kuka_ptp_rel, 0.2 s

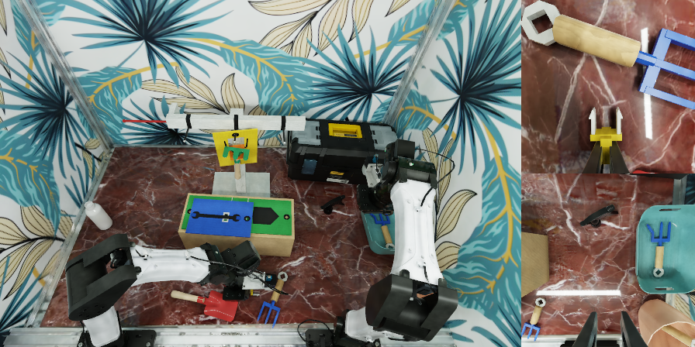R joints -15 84 90 -79 -5 -14, 296 -368 243, 29 1 -96, 0 -100 -1, 23. L joints -63 104 57 -24 10 30, 141 -41 17, -2 -35 -93, -100 7 0, 8. Camera -108 -64 896, 62 -2 -78, 0 -100 2

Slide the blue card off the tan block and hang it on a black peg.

R: GRIP(23.7)
L: PTP_REL {A1 0.04, A2 -1.71, A3 0.78, A4 -1.96, A5 0.13, A6 -0.50}
L: GRIP(0.0)
